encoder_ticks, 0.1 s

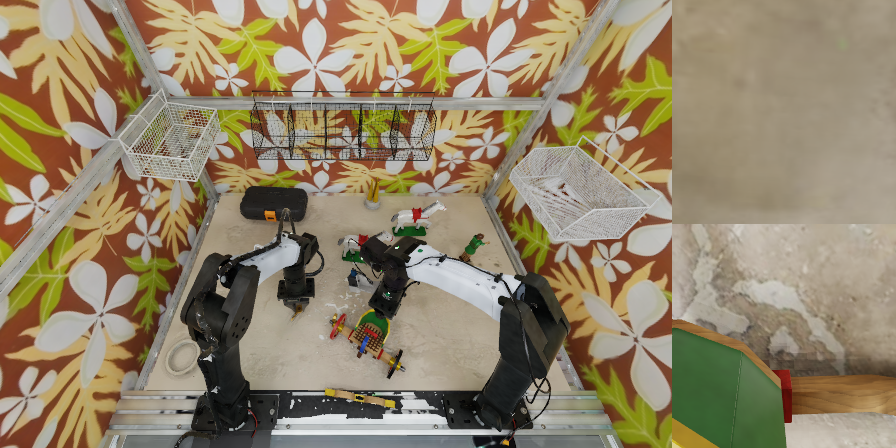R joints 42 105 81 -69 -14 -15, 211 -58 83, -22 14 -97, 81 -52 -26, 4. L joints -23 110 73 -67 7 -27, 253 173 26, -28 -1 -96, 8 -100 -1, 22. Camera -50 65 799, 63 0 -78, 0 -100 0
2528,3246,2967,1262,1887,1872,4,1781,3305,2881,1288,2127,1737,22

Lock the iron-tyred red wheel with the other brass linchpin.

2528,3246,2967,1262,1887,1872,0,1868,3276,2904,1286,2046,2072,0
